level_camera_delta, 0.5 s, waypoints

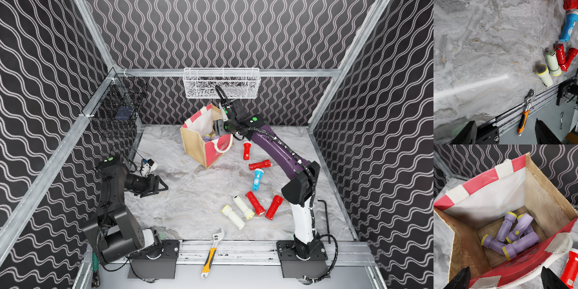R 21 597 591, -37 66 65, 92 15 37, 70. L -237 713 329, 60 79 13, 80 -60 0, 59. Camera 891, 0 78 63, 100 0 0

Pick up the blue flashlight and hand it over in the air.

R620591410439546486499 L500500500500500500501
